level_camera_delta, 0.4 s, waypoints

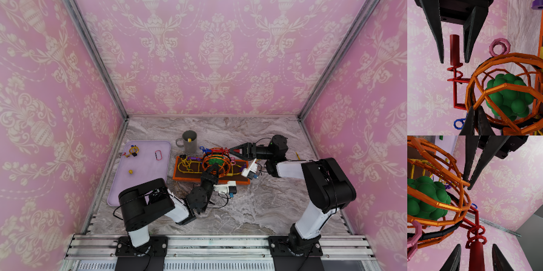R 124 665 446, -100 0 6, -2 -91 -42, 37. L 49 702 393, 38 -5 92, 1 100 5, 5. Camera 882, 0 78 63, 100 0 0

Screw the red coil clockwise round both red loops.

R500500501500500500463 L500500500500500500495
